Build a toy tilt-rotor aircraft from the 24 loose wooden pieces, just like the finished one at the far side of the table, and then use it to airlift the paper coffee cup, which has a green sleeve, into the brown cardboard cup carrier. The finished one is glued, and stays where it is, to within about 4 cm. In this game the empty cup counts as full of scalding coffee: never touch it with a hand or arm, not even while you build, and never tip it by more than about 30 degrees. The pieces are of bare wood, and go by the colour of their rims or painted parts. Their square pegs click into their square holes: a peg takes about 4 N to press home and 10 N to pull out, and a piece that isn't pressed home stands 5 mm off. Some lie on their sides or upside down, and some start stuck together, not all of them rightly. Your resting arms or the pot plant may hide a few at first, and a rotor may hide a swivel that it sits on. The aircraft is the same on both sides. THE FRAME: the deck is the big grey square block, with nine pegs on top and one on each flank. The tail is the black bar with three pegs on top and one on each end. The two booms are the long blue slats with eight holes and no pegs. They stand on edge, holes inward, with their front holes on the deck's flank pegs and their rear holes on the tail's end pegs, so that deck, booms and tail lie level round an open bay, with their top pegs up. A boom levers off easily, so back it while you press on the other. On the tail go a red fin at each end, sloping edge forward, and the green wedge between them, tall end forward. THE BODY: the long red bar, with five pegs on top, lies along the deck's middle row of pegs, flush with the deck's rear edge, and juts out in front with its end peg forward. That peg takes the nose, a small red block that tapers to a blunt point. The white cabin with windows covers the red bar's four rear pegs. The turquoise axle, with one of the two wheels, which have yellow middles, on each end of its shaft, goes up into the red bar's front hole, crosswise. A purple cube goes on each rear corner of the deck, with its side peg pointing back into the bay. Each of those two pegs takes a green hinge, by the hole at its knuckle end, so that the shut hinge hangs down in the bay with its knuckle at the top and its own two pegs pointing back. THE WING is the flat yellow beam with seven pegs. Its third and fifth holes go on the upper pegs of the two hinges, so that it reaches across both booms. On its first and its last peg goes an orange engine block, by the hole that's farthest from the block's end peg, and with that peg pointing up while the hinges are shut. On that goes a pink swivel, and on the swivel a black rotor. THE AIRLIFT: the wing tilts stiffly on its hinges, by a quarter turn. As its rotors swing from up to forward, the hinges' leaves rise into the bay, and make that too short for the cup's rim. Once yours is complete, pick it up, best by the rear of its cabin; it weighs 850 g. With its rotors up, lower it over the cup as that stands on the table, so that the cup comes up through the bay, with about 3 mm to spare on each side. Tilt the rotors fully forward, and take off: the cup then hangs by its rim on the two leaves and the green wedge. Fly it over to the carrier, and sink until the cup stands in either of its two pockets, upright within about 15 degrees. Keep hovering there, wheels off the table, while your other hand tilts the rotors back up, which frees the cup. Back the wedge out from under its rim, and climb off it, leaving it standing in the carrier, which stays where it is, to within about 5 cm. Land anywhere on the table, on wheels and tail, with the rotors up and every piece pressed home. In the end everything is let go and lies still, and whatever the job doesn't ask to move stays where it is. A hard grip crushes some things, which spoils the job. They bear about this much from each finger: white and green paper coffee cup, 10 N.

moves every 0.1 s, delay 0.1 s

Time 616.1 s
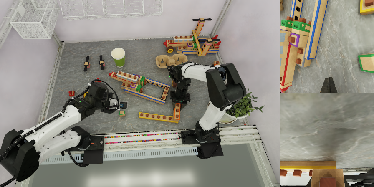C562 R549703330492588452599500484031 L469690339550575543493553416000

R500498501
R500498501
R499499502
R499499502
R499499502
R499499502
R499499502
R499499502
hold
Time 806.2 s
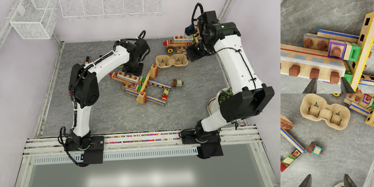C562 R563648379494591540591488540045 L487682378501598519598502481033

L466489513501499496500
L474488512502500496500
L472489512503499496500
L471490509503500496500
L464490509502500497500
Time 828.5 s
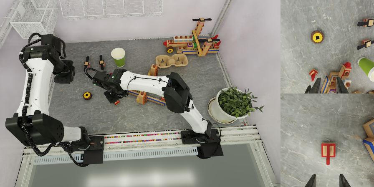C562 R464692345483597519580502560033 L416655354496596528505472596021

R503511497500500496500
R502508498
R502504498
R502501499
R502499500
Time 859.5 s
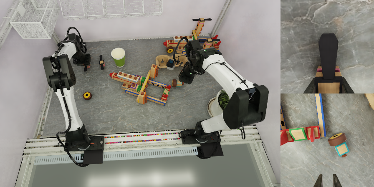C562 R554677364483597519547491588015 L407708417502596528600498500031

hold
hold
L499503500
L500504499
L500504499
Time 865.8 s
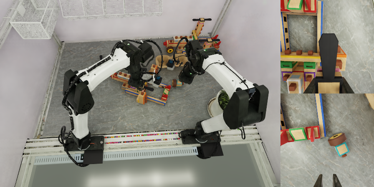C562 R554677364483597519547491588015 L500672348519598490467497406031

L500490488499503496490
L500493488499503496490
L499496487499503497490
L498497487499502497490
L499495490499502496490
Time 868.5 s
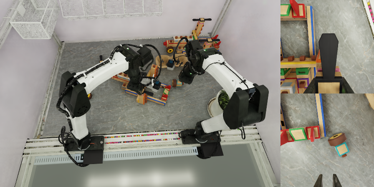C562 R554677364483597519547491588015 L500673344522597488463497407031

L503499503502499497490
L503499503502499498490
L503499503
L503499503
L503499503
L503499503
L503499502
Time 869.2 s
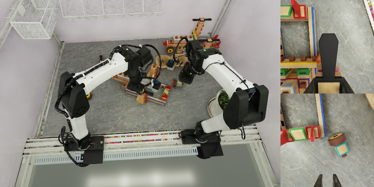C562 R554677364483597519547491588015 L500673344523597488463498407031

L502499502
L502499502
L501499501
hold
L498499499
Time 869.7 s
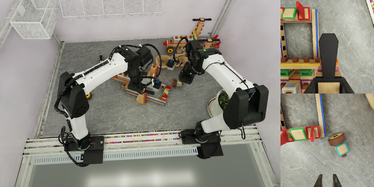C562 R554677364483597519547491588015 L501673345525596490464500407031

L498499499
L498499499
L498499499
L498499499
L498499499
L498499499
hold
L499500500
L500501501
L500501500
L500502500
L499503499499500501490
L499503499
L499504499
L500504500
L500505500
L500505500
L500505500
L499505499
L499506499
L499506499
L499505499
L499505499
L499505499
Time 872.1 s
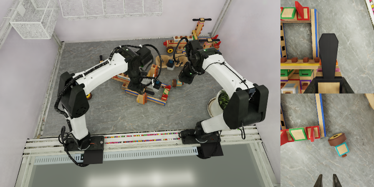C562 R554677364483597519547491588015 L501674344525596489463499407031

L499505500
L499503501
L500502501
L500502501
L500501501
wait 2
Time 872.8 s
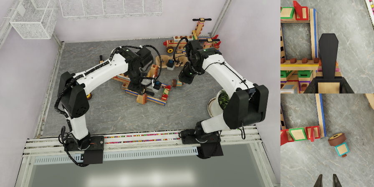C562 R554677364483597519547491588015 L501675344524596489463498407031

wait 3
L499501502
L498504502
L499508501
L499511500
L498513499
L497513498499500502490
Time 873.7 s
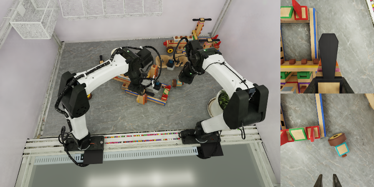C562 R554677364483597519547491588015 L501676344525596489463499407031

L497514498498500503490
L495517497497500504490
L495518497497500504490
L495518497497500504490
L495518497497500504490
L495518497497500504490
L495518497497500504490
L495518497497500504490
L495518497497500504490
L495518497497500504490
L495518497497500504490
L495518497497500504490
L495518497497500504490
L495518497497500504490
L495518497497500504490
L495512498498500503490
L496507499499500503490
L497503498500500502490
L498500497500501501490
L499500498
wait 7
L498500500500500501516
L498500500500500501516
L499500499500500501514
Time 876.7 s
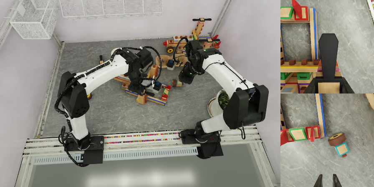C562 R554677364483597519547491588015 L501676344523597489463498407045

hold
L502499500
L502499500
L502499500
L502498500
L502498500
L501498500
L502498500
L501498500
L501498500
L501498500
L501498500
L501499500
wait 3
L497489503
L494479505500499500500
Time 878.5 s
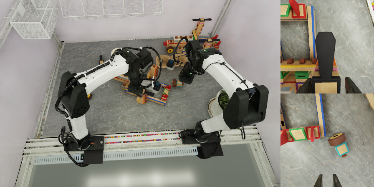C562 R554677364483597519547491588015 L501676344523597488463498407045

L490463509501498500500
L484456511500497502500
L480473520501489503500
L479495526501483504500
L478516530501477505505
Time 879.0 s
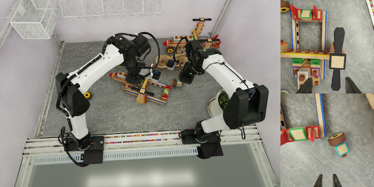C562 R554677364483597519547491588015 L498661350528596495472503404045

L481522536503474505505
L483522539505473503507
L485518542507472501505
L483515543508471500500
L482512543509471500500
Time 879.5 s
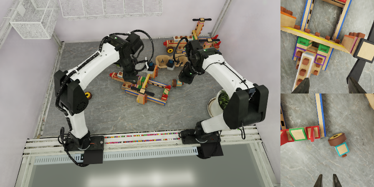C562 R554677364483597519547491588015 L491668363524597506507504400053

L481509542509471499500
L480506542510471499500
L478504541510471498500
L476502540511470498500
L475500539511470497500
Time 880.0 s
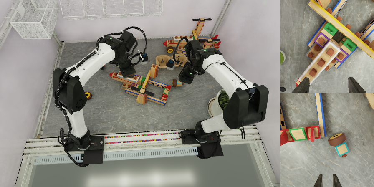C562 R554677364483597519547491588015 L484672375521596518537509407053

L474497538512470496500
L473494537513471496500
L471492537514471495500
L470489536514471495500
L469488536515470494500
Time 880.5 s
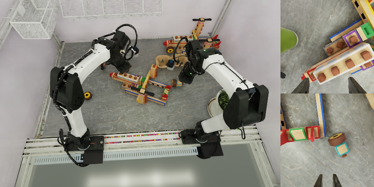C562 R554677364483597519547491588015 L474675385516594530566512426053

L469488535515470494500
L468490534515471494500
L467490533516471494500
L466491533516471494500
L465491532517471494500
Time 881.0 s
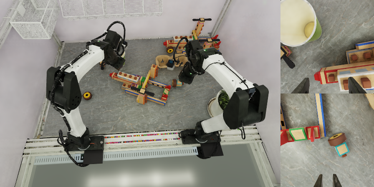C562 R554677364483597519547491588015 L463678394509590542587513453053

L464491532518471493500
L463494529518470493500
L462496528519470492500
L462501527520471492500
L461506525520472492500
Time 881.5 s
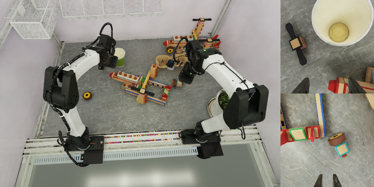C562 R554677364483597519547491588015 L451685400499586552598510485053

L470498522518478495500
L473497520518480495500
L476496519518482496500
L473502514516483496500
L474500512515484497500
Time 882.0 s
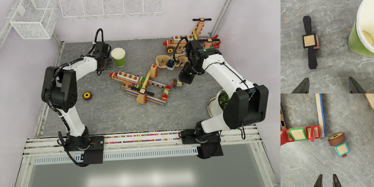C562 R554677364483597519547491588015 L441693402492580559600503509053

L479497516514488499500
L484496517512491500500
L487496518511493501500
L486502515508493501500
L486505512507493502500
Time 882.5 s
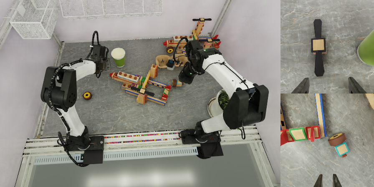C562 R554677364483597519547491588015 L439694405491576564599499515053

L486505511506494502500
L486504511506494502500
L486503510506494502500
L488501508506495502500
L489498507506495503500
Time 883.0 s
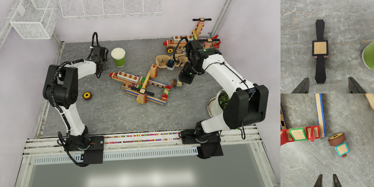C562 R554677364483597519547491588015 L438696407490576565598498517053

L490497505505496503500
L489498505505496503500
L490498504505496503500
L491498504504496503500
L493498503503497502500
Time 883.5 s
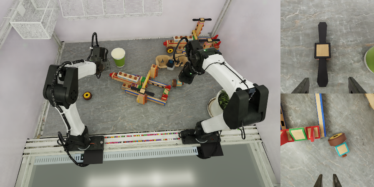C562 R554677364483597519547491588015 L436696408487574566598500520053

L496498503
L498500501
hold
L501502499
L501501499
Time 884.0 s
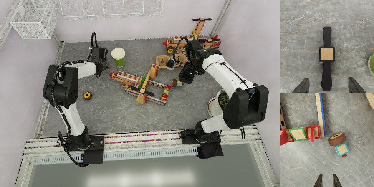C562 R554677364483597519547491588015 L434696409485572568598500522053

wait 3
L498504501500501499500
L496508503501501498500
L495512507
L497514511
L501512515502503499500
L503508518503503499500
L503504521504503499500
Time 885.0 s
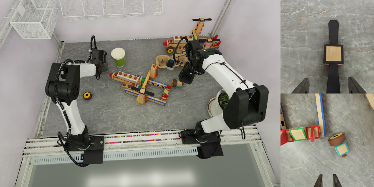C562 R554677364483597519547491588015 L432704410484574566597500523053

L503499523505503499500
L503494521505503499500
L503493519505503499500
L503493518504503499500
L503494518504503500500
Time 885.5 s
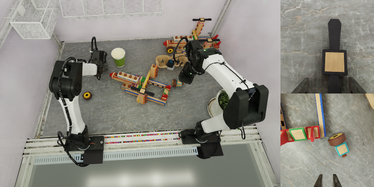C562 R554677364483597519547491588015 L431708414484573566597499524053

L503495517503503500500
L503496516503504500500
L503495516503503500500
L503494513503503500500
L503492512504503500500
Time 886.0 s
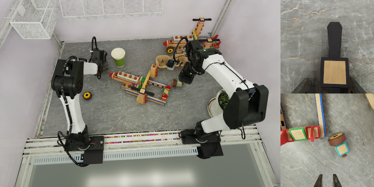C562 R554677364483597519547491588015 L431710416484573566597500523053

L503490511504503499500
L503490510504503499500
L503491509503503500500
L504491508503503500500
L504492508502503500500
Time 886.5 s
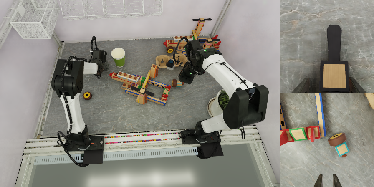C562 R554677364483597519547491588015 L431709417485572568598499522053

L503493506
L502496504
hold
hold
L499501499500500500460
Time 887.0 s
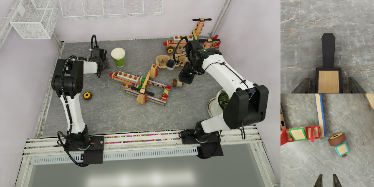C562 R554677364483597519547491588015 L432707419487571569598499520053

L499501499500500500460
L499501499500500500465
L499501499500499500470
L500501499500499500470
L500501499500499500470
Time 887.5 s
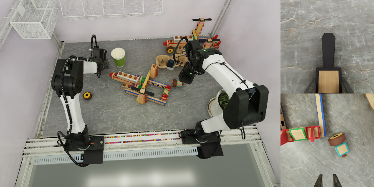C562 R554677364483597519547491588015 L432707419487571569598499520031

L500491500
L501480500500500500490
L503462499
L506444498
L517429489499499498490
L528424480498498497490
L535434464495496496490
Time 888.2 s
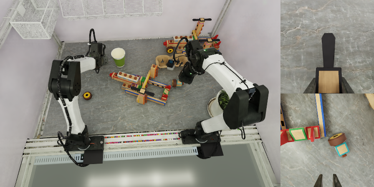C562 R554677364483597519547491588015 L436689418488571569598497520031

L538448452492494496490
L530467446490493497490
L521476447490491499490
L515481450491490500490
L514483450493490500490
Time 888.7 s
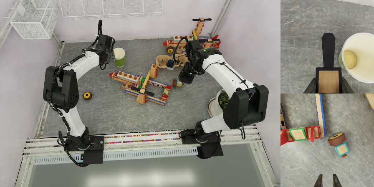C562 R554677364483597519547491588015 L450679403488578562597495524031

L513482449494490500490
L512482449496491500490
L507487446496490502490
L504493444495490503490
L501498442494490504490
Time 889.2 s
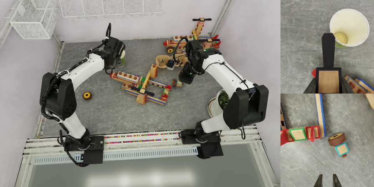C562 R554677364483597519547491588015 L460674388487580558595494530031

L497500442495490505490
L494501441497490505490
L491501441498490506490
L489503443499490506490
L486506445500490507490
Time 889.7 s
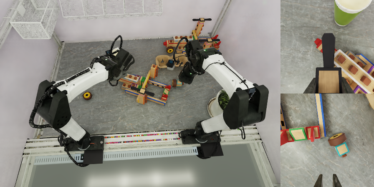C562 R554677364483597519547491588015 L465674371483582555594496535031

L483510446501490508490
L481517451503490508490
L479522456504491508490
L477525461505492508490
L478528468506493506490
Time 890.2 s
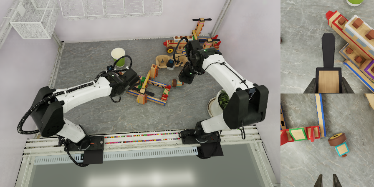C562 R554677364483597519547491588015 L464684353475580554591501540031

L480528474508494504490
L481527480508495503490
L485517486507496503490
L486513490507496503490
L487511492506497503490
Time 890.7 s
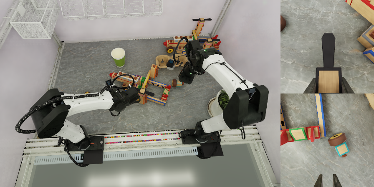C562 R554677364483597519547491588015 L461695345472578557590500544031

L484514490505498505490
L483514490504498506490
L484512491503498506490
L485507493502499506490
L485506494502499507490
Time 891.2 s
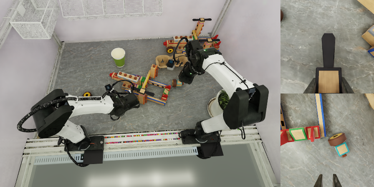C562 R554677364483597519547491588015 L460700343473576559589496545031

L486506494502499507490
L485509494501499508490
L484510494501500508490
L484508494501500508490
L484505494501500508490
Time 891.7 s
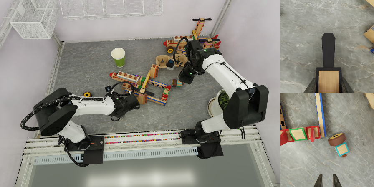C562 R554677364483597519547491588014 L460703343473576559589496546031

L485502495501500508490
L485501494501500508490
L484501494500500509490
L483501493500500509490
L485500494500500508490
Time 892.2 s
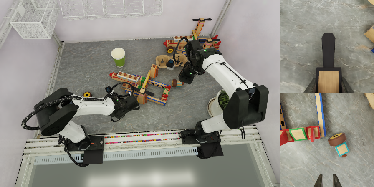C562 R554677364483597519547491588014 L460704343472575560589496546031

L488500495500500506490
L493499497500499504490
L496499498
hold
hold
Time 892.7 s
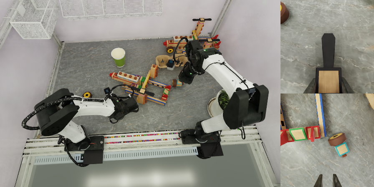C562 R554677364483597519547491588014 L456704342468573560589501546031

hold
L502500501
L502500501
L502500501
L503500501
L502500501
L502499501
L503499501
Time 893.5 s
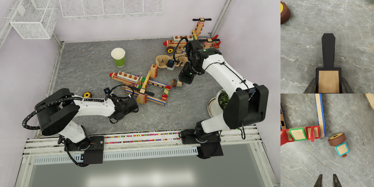C562 R554677364483597519547491588014 L456704342467573560589502546031

L503499501
L503499501
L502499501
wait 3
L501503501
L500506501
L499507501
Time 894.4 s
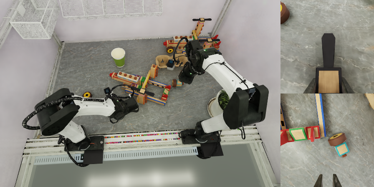C562 R554677364483597519547491588014 L457704342468573560589500546031

L498508500
L496509499
L495509498
L494509497
L493509497498500502490
